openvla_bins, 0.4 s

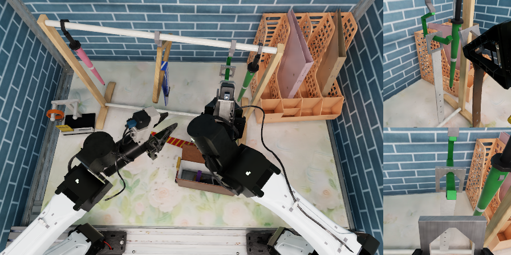R 83 -64 616, 15 -73 66, 99 11 -10, 41. L -57 -16 604, 76 -55 34, 64 72 -28, 36. Camera 922, 0 -38 -92

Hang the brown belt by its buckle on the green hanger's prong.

132 116 144 123 133 128 0 127 120 138 124 126 123 99
